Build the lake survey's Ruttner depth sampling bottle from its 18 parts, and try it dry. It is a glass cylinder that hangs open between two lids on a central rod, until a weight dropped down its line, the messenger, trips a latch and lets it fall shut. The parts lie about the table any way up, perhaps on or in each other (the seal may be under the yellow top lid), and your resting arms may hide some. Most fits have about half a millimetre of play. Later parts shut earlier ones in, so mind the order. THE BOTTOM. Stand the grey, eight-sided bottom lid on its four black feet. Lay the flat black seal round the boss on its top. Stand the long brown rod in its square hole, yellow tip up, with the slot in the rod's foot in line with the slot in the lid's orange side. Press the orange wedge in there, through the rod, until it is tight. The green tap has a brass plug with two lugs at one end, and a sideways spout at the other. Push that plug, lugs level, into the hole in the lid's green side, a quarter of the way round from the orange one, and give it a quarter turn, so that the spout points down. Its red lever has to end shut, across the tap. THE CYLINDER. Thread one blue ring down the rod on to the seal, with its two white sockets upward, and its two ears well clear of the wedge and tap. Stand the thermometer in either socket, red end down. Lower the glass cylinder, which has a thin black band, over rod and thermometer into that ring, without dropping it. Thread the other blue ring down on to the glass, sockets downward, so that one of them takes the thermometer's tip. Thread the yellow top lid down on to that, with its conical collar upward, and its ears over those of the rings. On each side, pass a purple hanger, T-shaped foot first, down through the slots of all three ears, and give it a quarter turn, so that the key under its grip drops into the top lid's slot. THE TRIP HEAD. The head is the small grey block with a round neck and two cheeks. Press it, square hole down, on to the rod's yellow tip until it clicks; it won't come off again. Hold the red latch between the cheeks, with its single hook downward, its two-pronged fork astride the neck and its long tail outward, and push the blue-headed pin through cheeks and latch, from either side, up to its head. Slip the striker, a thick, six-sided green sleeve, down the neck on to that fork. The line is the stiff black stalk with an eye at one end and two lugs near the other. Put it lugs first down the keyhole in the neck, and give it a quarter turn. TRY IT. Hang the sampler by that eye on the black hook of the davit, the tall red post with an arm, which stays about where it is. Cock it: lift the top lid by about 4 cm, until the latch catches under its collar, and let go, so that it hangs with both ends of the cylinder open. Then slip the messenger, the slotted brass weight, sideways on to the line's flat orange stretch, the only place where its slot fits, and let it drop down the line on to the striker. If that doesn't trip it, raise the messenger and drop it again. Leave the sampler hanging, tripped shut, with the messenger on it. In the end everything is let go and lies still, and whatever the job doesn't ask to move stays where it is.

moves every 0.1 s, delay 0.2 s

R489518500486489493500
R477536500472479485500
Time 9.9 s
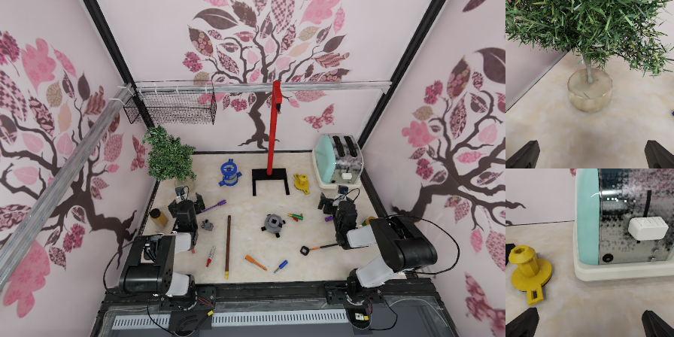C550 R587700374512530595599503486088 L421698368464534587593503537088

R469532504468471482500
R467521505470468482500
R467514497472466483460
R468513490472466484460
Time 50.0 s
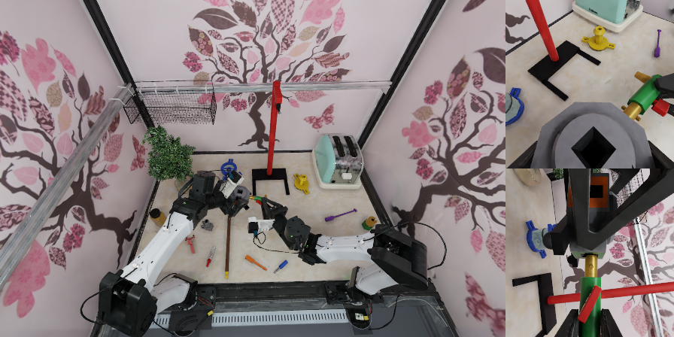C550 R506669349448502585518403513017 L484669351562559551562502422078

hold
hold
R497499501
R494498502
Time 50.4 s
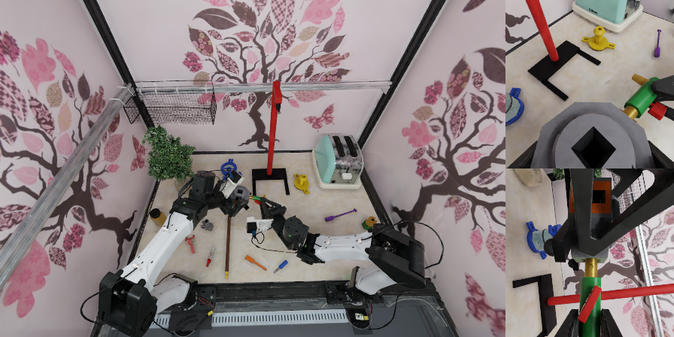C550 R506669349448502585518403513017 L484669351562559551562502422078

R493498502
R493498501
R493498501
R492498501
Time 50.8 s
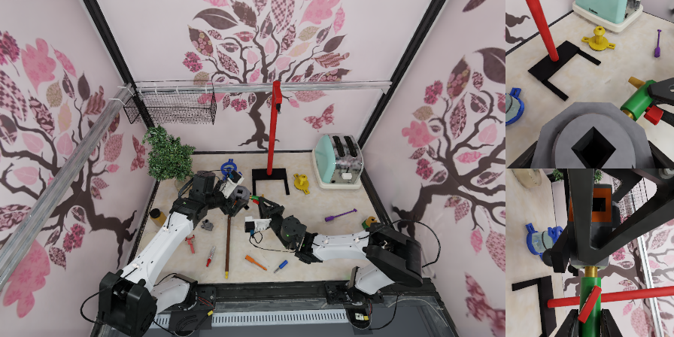C550 R504669350448502585518402513017 L483669351562559552563502422078

R494498501
R498499500
hold
hold
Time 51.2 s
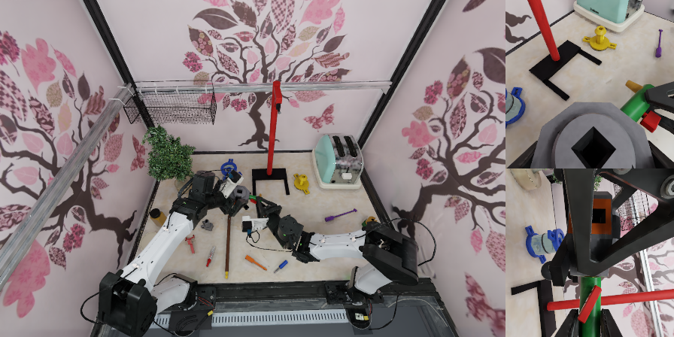C550 R502668350448502585518402513017 L483669351562559552563503422078

R500513497487498498490
R500528495476495495490
R501525493469494496490
R503521492467492497490 L501498500
R502518490465491499490 L502496501
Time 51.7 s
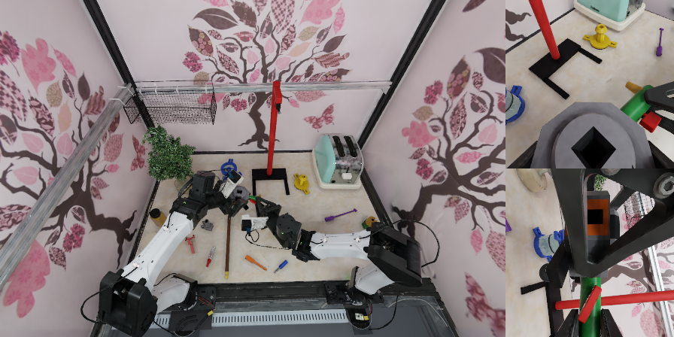C550 R501669350448510585519405523017 L483670351561560551563502422078

R502517489465490500490 L502496501
R502515488464491500490 L501496501
R502514487464490501490 L501497501
R502512486464490501490 L502496501
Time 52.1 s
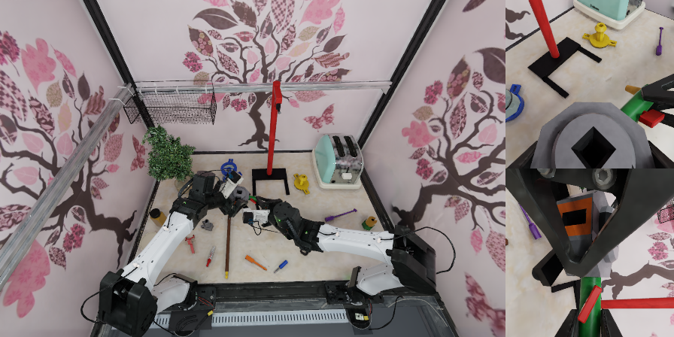C550 R501669350443532576520416550017 L483670351561560551563502422078

R502511485465490502490 L502497500
R502510484465490502490 L502497500
R501510484465490502490
R500510483464490503490
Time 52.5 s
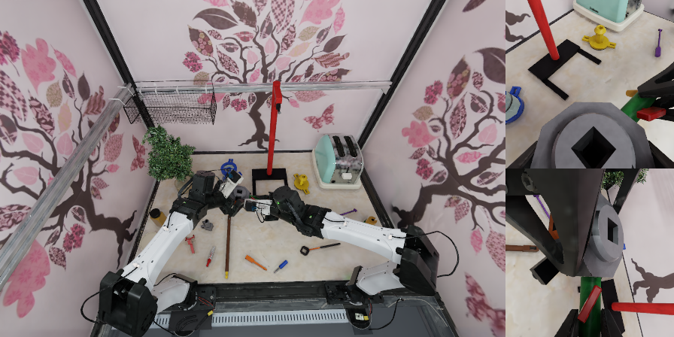C550 R502668350439550561520435573017 L483669351562559551563502422078

R500509483464490503490
R500508483464489504490
R500507482464489504490
R500506482464489504490
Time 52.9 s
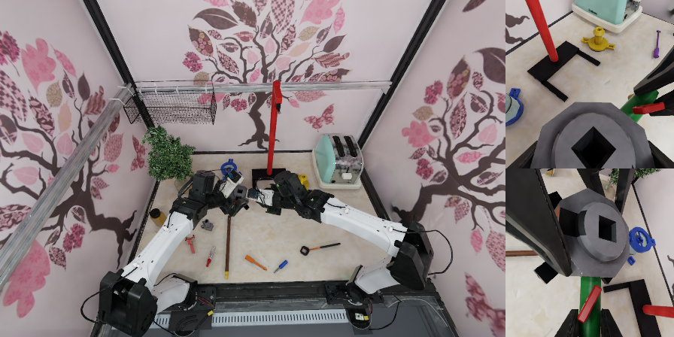C550 R502668350435563541518460590017 L483669351563559551562502422078

R501504481464490504490
R501503484467491504490
R501502487469492505490
R501501491475493505490
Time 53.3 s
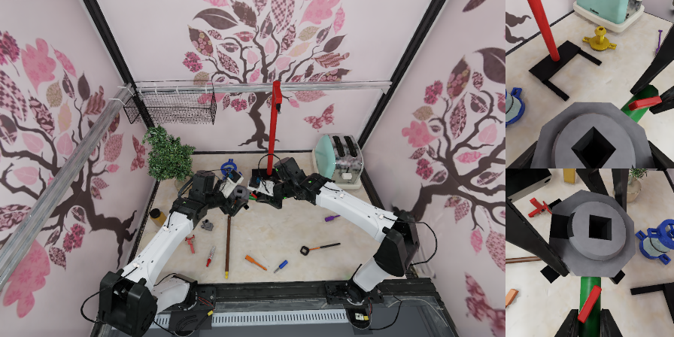C550 R502668350431570518514489598017 L483669352562559552563502422078

R500500496481495504490
R501500494487496503490
R501499494491497503490 L501500498
R501499494494497503490 L501500498
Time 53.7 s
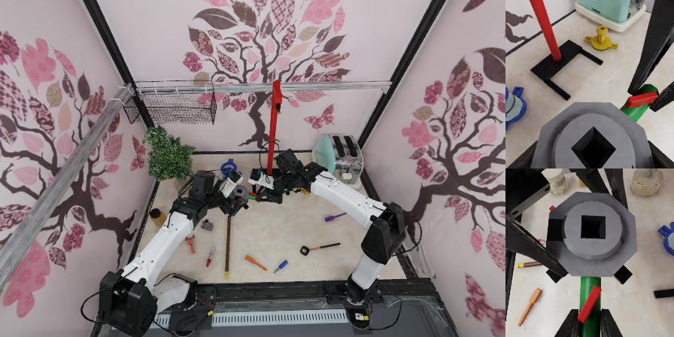C550 R501668351429570502511509599017 L483669352561559552563503423078

R501499494494498503490 L501500498
R501500494495498502490 L501500498
R501500494495498502490 L501501498
R501500495496498502490
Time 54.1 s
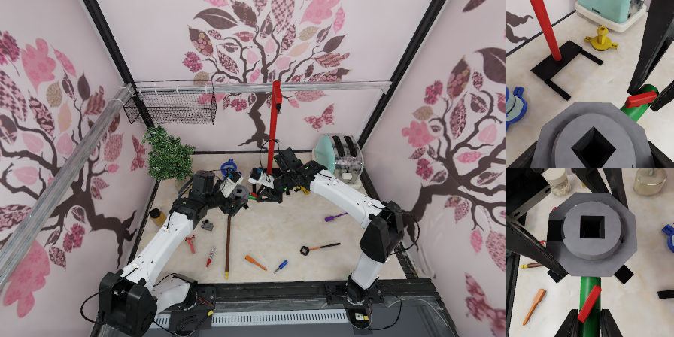C550 R501668351429570500511511599017 L483669352561559553563503423078

R500501496497498501490
R500501496
R499501497
R499500497
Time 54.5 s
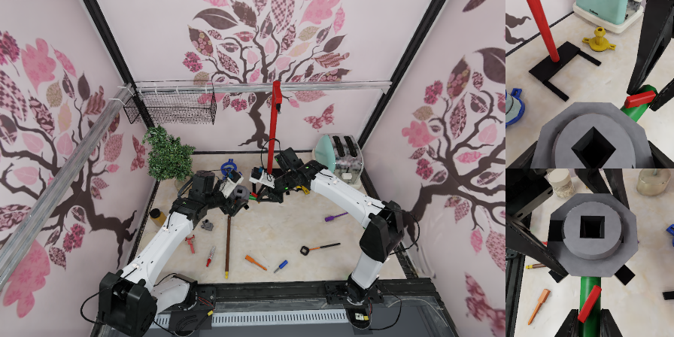C550 R502668350428569497510515598017 L483669351562559552563502422078

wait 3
R501500500500500500526
R501500500500500500526
R501500500500500500521
hold
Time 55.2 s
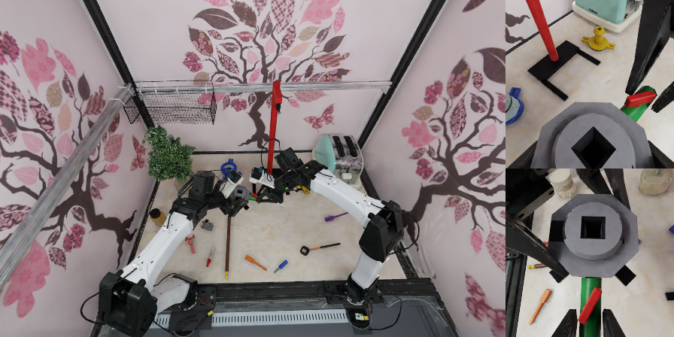C550 R501667349427568495509516598041 L483669351562559551562502422078

R501502502
R501502502
R501501502
R502501502
R501501502
R501501502
R509497499500500498500
R516492496499499498500
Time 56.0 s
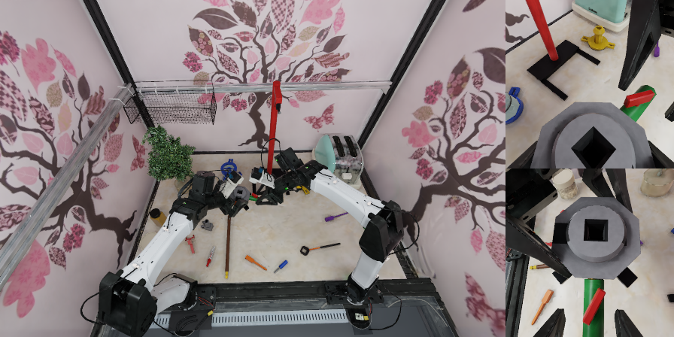C550 R501667349427568496509516598041 L483669351562559551562502422078

R520487496
R522482498
R519478499501500501500
R515476499502500503500
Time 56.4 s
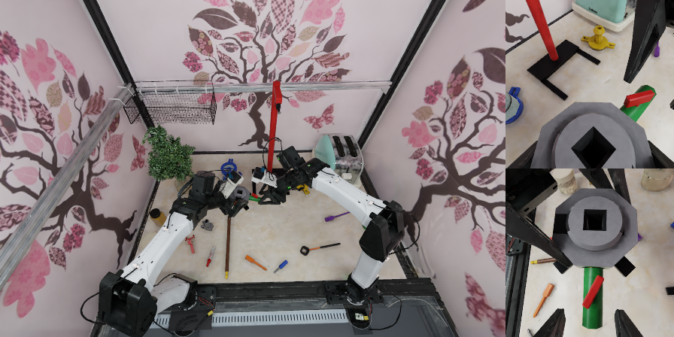C550 R505667350429570495509517598041 L483669351562559551562502422078

R510480496501499503500
R506484494501499503500
R503487494501499503500
R502489494500499503500
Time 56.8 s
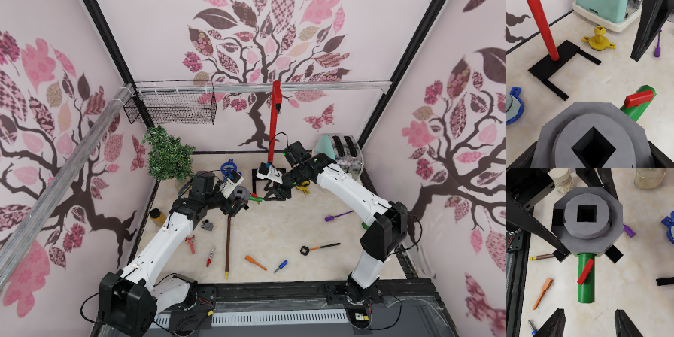C550 R509663351430571497511515598041 L483669351562559552563502422078

R502489494500499503500
R502489494500499503500
R502489495501499503500
R501492497
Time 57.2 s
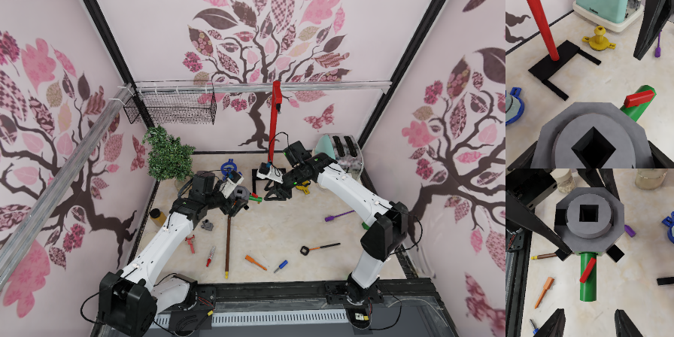C550 R509663351429571496510516598041 L483669351562559552563502422078

R500497499 L513502507508513497490
L527504515516525493490
R500503501 L538527518516533490490
R500503501 L540546518513536489490
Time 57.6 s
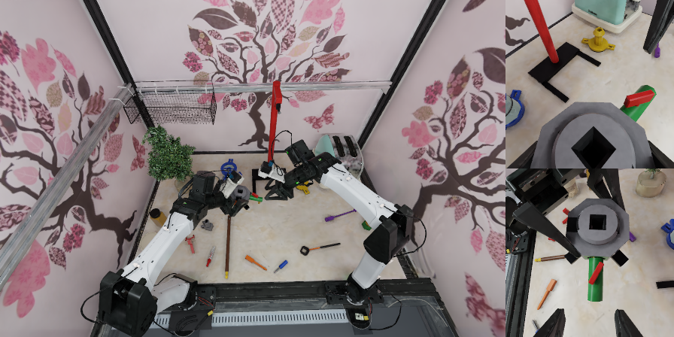C550 R509659350427569496509515599041 L485670352565557551559504420078

R500503501 L543558505509534488490
R500503501 L546559495507532488490
R500503501 L544548485505528488490
R500503501 L544539480504526489490
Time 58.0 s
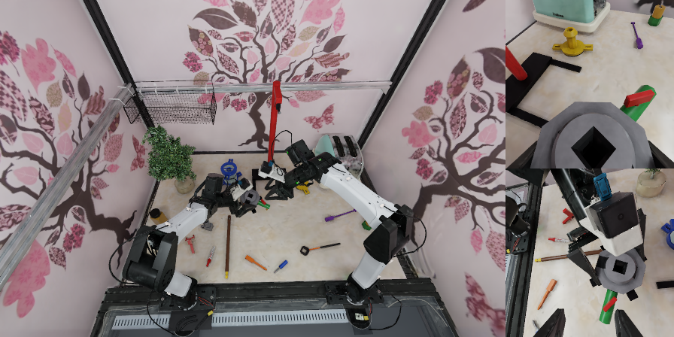C550 R510659350427569496509515599041 L494691359580551533535505407078

R500503501 L535528479503521490490
R500503501 L527524480501517492490
R500503500 L518519482500513494490
R500503500 L514517483499511495490
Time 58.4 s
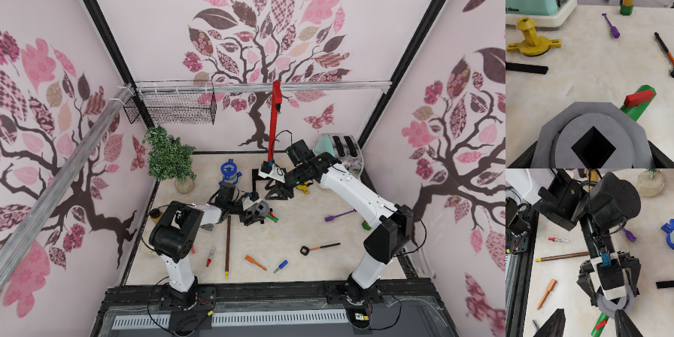C550 R510659350427569496509515599041 L505707356588545517516504401078

R500503500 L511514483498509496490
R500503500 L509513483497509496490
R500503500 L507513483495508497490
R500502500 L506513483494507498490
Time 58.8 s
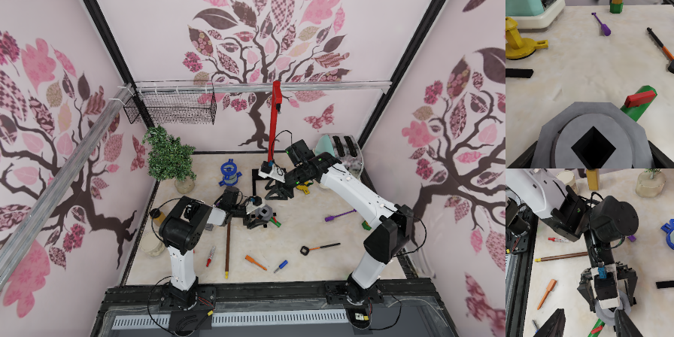C550 R510659350427569496509515599041 L509712355589543512511506401078

L505511483494507498490
L504508484495506498490
L503506485495506498490
L502506485494505498490
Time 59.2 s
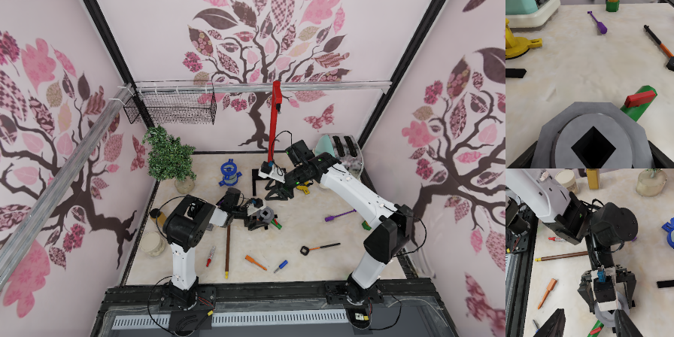C550 R510660350428569496509515598041 L510714354590542511509506401078

L502506486494505499490
L502506485494505499490
L501506487494505499490
L500505490495504500490
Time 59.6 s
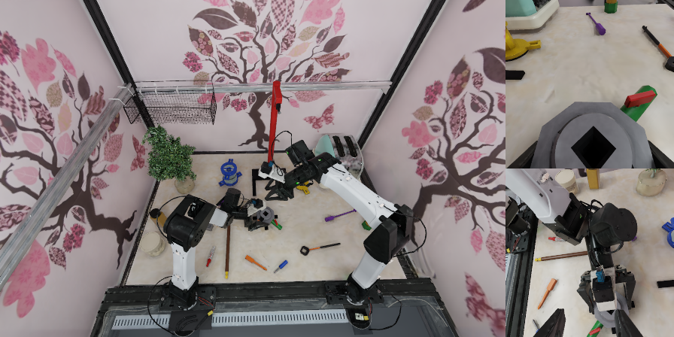C550 R510660349428569496509515598041 L511714353591541510508507401078

L499504493496502500490
L499502497
hold
hold
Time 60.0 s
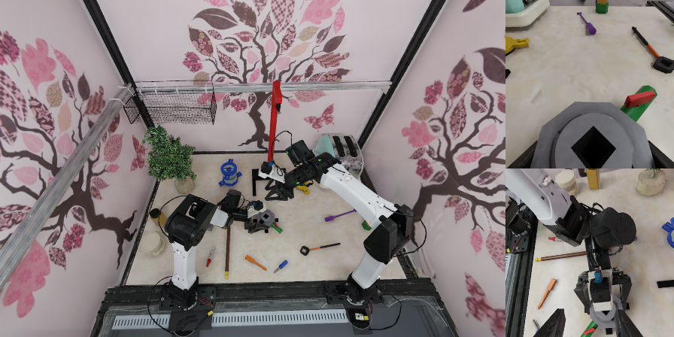C550 R510660350428569496509515598041 L511715350591541505504502400078

hold
hold
hold
hold
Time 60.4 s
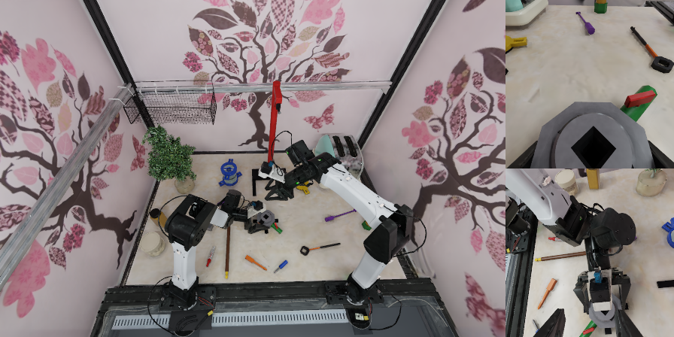C550 R510660350428569496509515598041 L511716350591541504504501400078

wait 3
L500503501
L500506501
L500507501
L500506502
L501505503
L501504503
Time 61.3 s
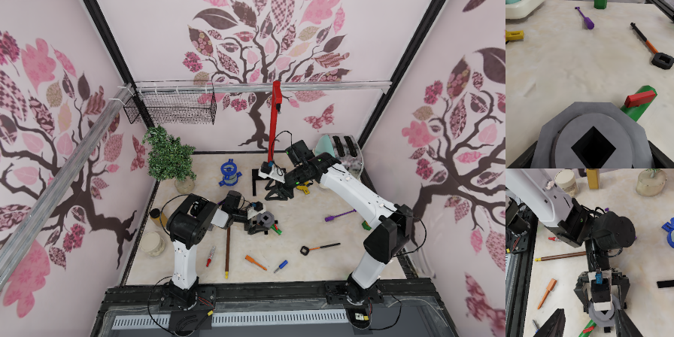C550 R510660350428569496509515598041 L511718349591542503504500400078

L500504502
L500503501
L499503501
L499503501
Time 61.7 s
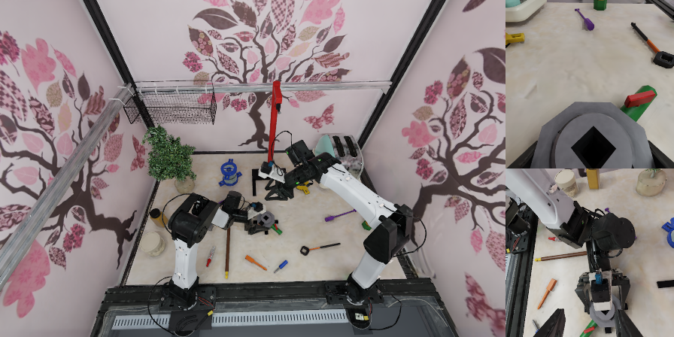C550 R510660350428569496509515598041 L511718350591540504503502400078

L499503501
L499503500
L499503500
L499503501
L499503501
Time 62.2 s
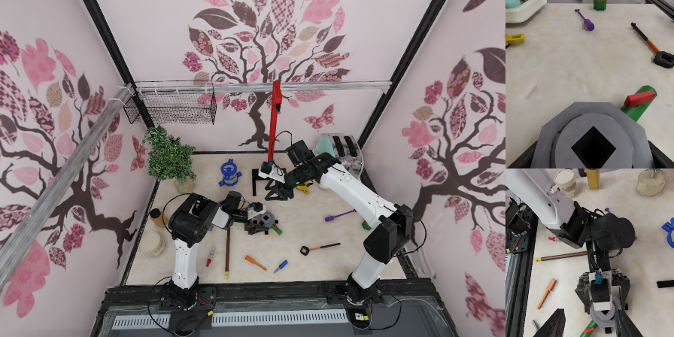C550 R510660350428569496509515598041 L511718350592540504503502400078

L499503500
L499503500
L499503500
L499503500
L499503500
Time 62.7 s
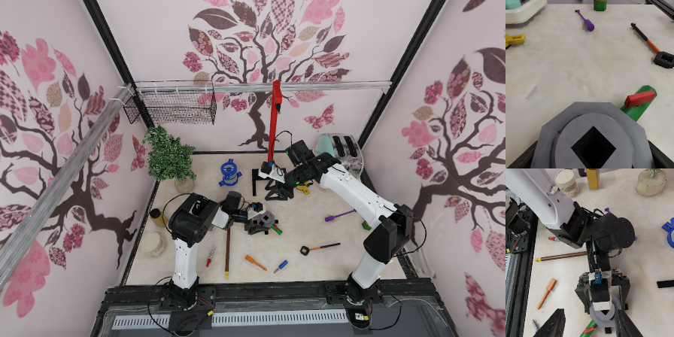C550 R510660350428569496509515598041 L511718350592540504503503400078

L499503500
L499503500
L499503500
L499503500
L499503500
L499503500
L499503500
L499503500
L499503500
L499503500
L500500500500500500490
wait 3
R503509499491512492500 L500500500500500500514
R507518497481524484500 L500500500500500500510
R509523494477531479500 L500500500500500500510
R509524489476533478500 L501497499
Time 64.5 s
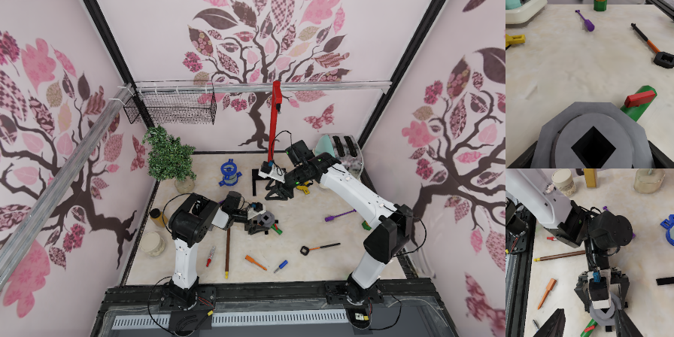C550 R510661350430571498515517597041 L511719350592540504503502400082

R511522487479535477482 L501495500
R514521487481536477482 L501495500
R517522488484536476490 L494493497499502499500
R519524488485536475500 L487490493498503500500
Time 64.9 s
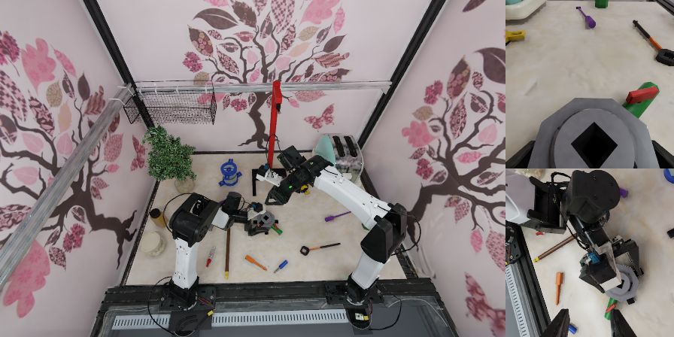C550 R512670346449586500551530580024 L511720350591541504504502400087

R520528490488536474500 L481486491498504500500
R520530492491536474500 L477483492498503500500
R517537495494531475500 L476481492499504500500
R515543495496526477500 L475482491499504499500
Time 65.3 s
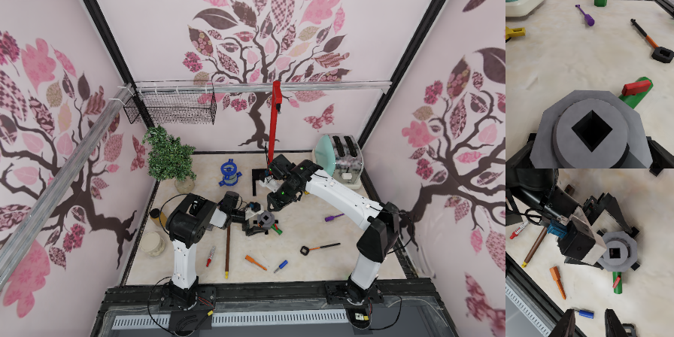C550 R516678343472596501580523555024 L506718350591542504504501400087

R516543495496520480500 L474480491499504499500
R516539495497516483500 L475477492500503497500
R511528499500511488500 L479476495501502497500
R506521500502508492500 L483475497502502496500
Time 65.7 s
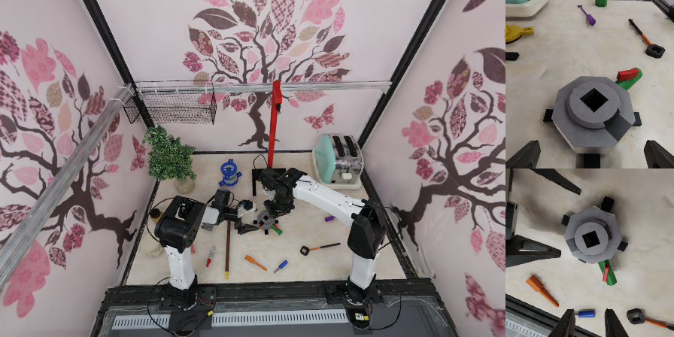C550 R519690341491600499592509538024 L499714350590543504504501400087

R504518498501504494500 L491481496501502497500
R505518496500502495500 L496485496501503497500
R505513496500501496500 L501487497501503497500
R504508497500501496500 L501488498501503497500
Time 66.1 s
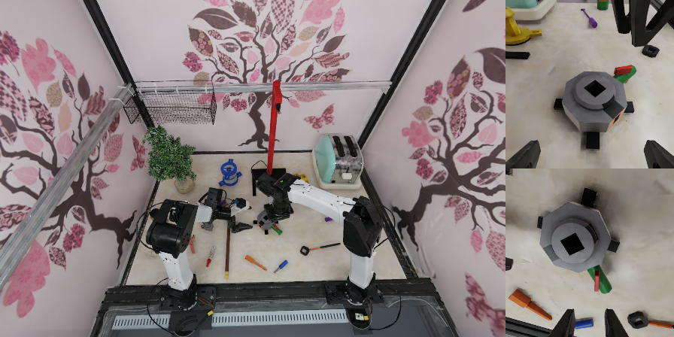C550 R520697341497600500595503530024 L493711349590542506505502400087

R502503499501500497500 L501487500501502497500
R502501499 L501487500501502497500
R502501498 L501488501502502497500
R502500498 L501491501502501497500
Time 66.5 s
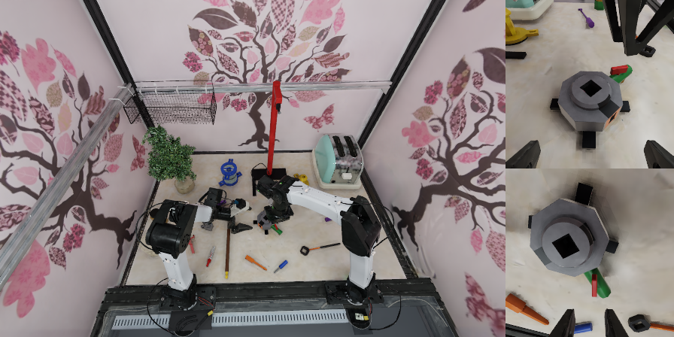C550 R521700340498600499596502529024 L493710349591542504504501400087

R502500498 L501496500
R503500498
R503500498
R502500498
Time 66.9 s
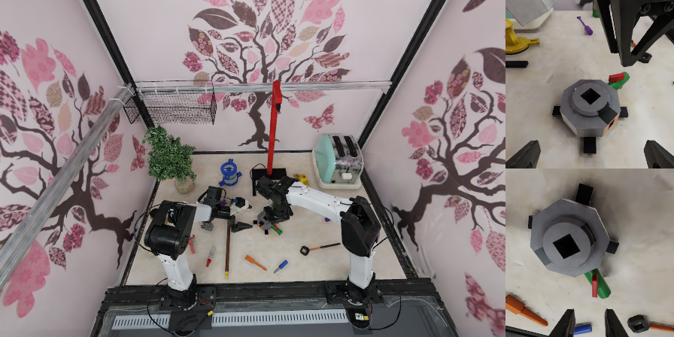C550 R521700340500600500595500530024 L494708349592540503503502400087

R502500498
R502500498
hold
L499502498
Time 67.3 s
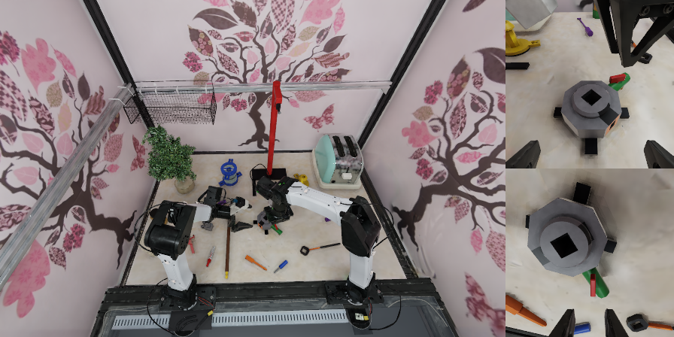C550 R521700340501600500595499530024 L494707349592539504503504400087

L499502498
L499502499
hold
hold
